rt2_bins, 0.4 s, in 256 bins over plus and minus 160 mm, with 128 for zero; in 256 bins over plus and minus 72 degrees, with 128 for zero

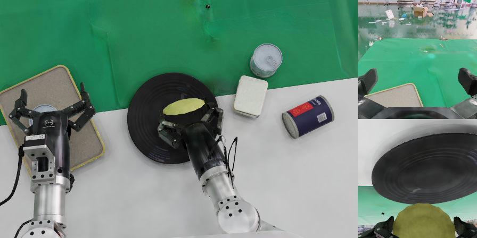R 448 -17 83, 83 19 -52, -18 98 8, 105. L 503 257 216, 95 -2 -30, -2 -100 2, 119. Camera 197 23 1196, 19 -2 -98, -13 -99 0

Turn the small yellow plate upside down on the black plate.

0 138 153 112 120 130 140 44 128 128 128 128 128 128 0
